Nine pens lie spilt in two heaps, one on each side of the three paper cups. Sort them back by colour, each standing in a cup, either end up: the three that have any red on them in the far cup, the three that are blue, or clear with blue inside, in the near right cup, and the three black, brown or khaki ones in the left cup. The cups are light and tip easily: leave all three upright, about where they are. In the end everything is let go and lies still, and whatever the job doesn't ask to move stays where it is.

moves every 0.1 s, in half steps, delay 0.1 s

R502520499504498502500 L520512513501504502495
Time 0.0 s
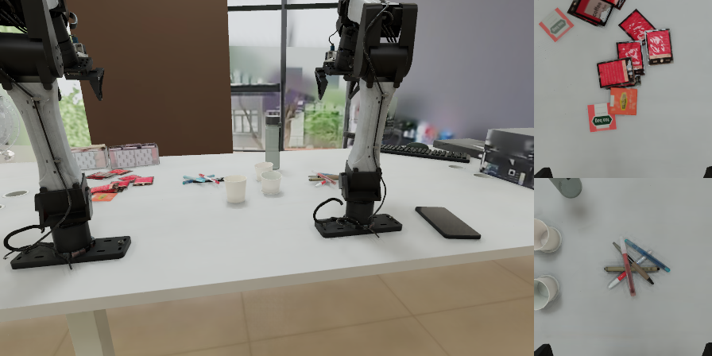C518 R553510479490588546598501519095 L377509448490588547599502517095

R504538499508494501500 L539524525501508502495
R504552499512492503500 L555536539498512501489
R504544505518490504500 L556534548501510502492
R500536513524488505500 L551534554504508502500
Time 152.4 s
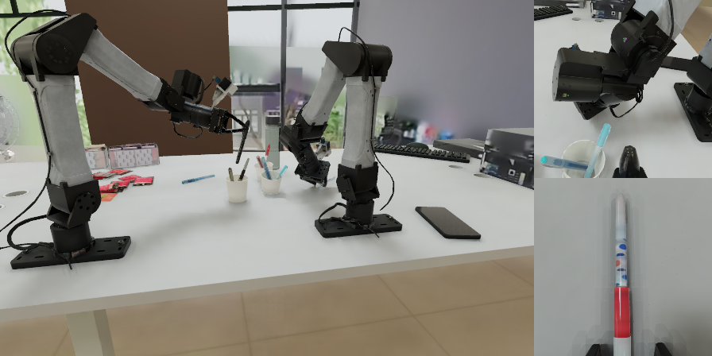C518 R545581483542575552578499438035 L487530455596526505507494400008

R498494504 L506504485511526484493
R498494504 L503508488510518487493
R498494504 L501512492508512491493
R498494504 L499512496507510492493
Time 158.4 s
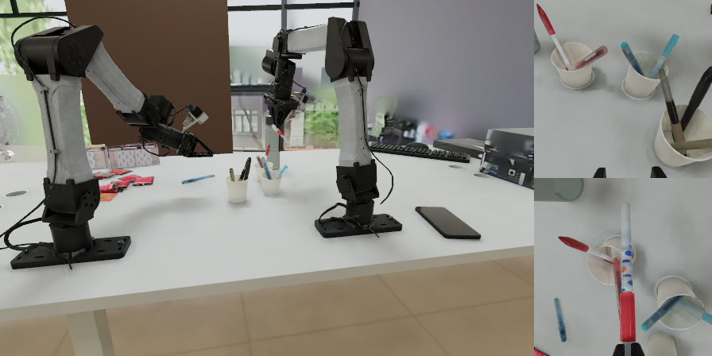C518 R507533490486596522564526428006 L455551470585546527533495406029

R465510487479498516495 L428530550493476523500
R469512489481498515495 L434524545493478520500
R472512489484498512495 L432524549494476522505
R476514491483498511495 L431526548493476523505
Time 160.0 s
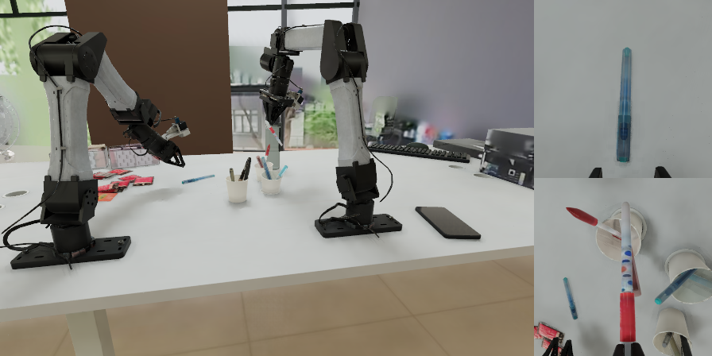C518 R502531489479596517562526426006 L427565490548573548568503427034

R497524500493498500495 L502506496
R500526500492500499495 L505510494496500501500
R501526502492500499495 L506510491
R501526502492500499495 L502510493
R500526500492500499495 L502510493
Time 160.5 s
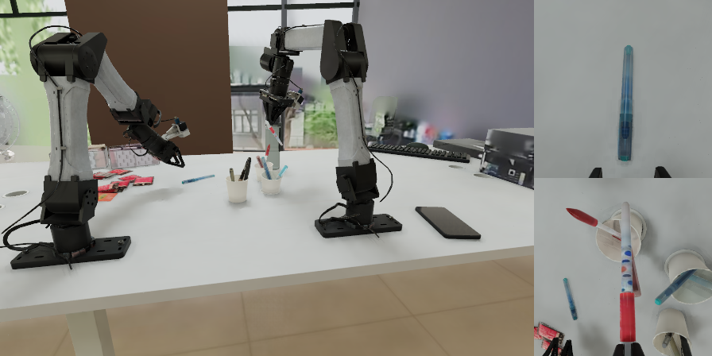C518 R502531489479596517562526426006 L426565490548574548568503427034

R499526498492500499495 L502510493
R499526498492500499495 L502510493
R499526498490500500495 L502510493
R499526498491498502495 L502510493
R499526498491498502495 L502508493
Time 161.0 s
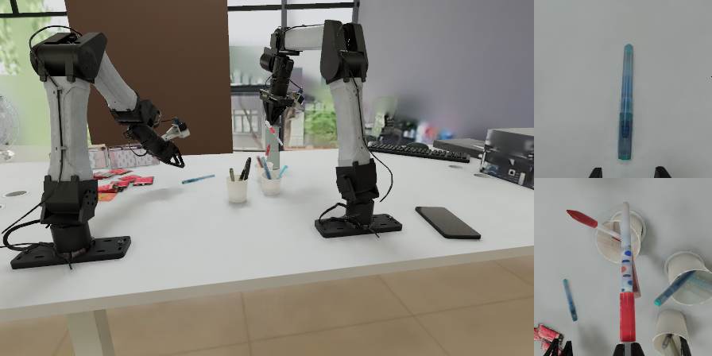C518 R503531489480596517562526426006 L426566490548574547568503427034

R497526500490498500495 L504504495
R496524498491498502495 L503502498
R496524498491498502495
R496524498491498502495
R496524498491498502495
R496524498491498502495
R494522499493498500495
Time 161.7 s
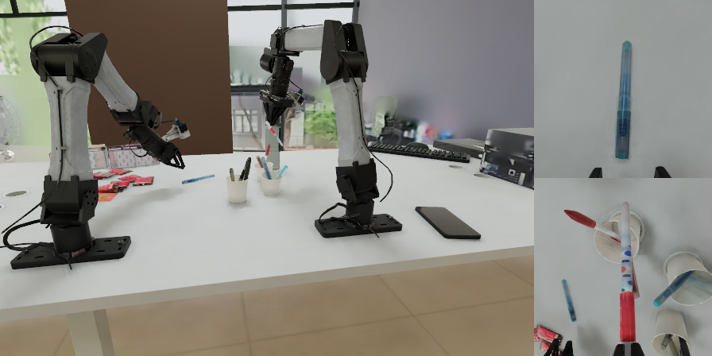C518 R503531489480597516562525426006 L427566489548574547568502427034

R496518501494498502495
R497512502
R498506501
R498504501
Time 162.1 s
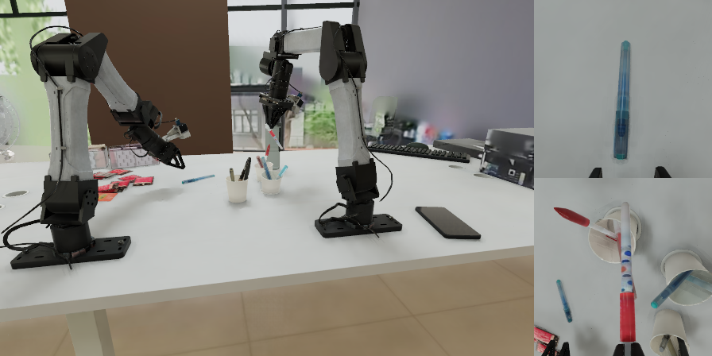C518 R502533489480597514562524425006 L427567489548575547569502427034

R498504501
R498504501
R498504501
R498504501
R498504501
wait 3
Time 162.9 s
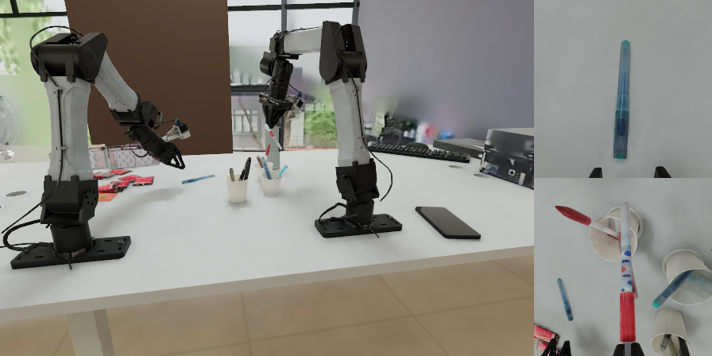C518 R502533489479597514562524426006 L427567489548575546569502427034

hold
hold
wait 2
R497488500496504508496 L506504518506506498500
R493476500491506517496 L513508538510512497500
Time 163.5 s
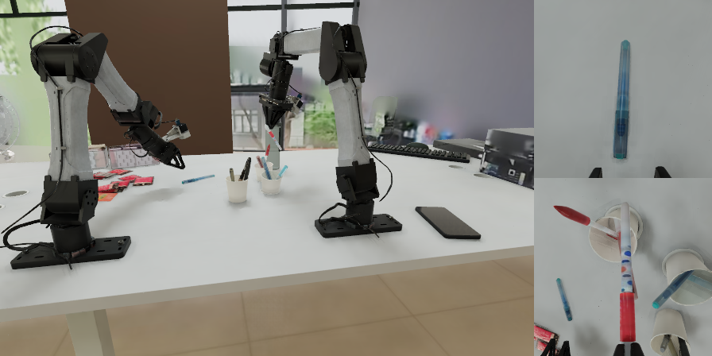C518 R502534489478597513562524425006 L427567489548575546569501427034

R490466500486510528496 L520526545513514498500
R487454500483514538496 L526530553515516496500
R486452491483514543496 L524524547516510498500
R485452487484514548496 L520516545514504499500
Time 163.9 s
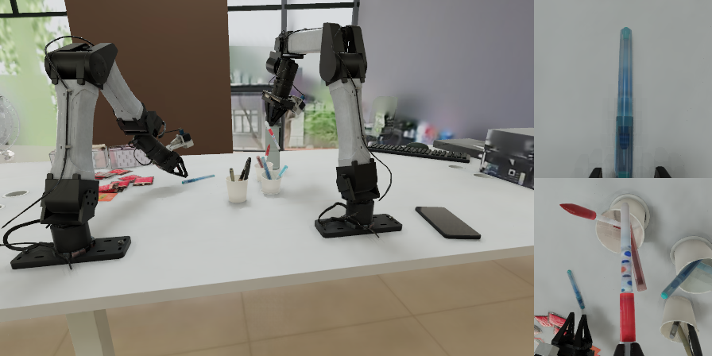C518 R502531491465593508554527420005 L429578493549576542566500424034

R481460485482514549496 L511506532513502498500
R481466485483514551496 L505504519509502498500
R479474489485514549496 L501500514509500498500
R478478494488514550496 L500500513507500500500
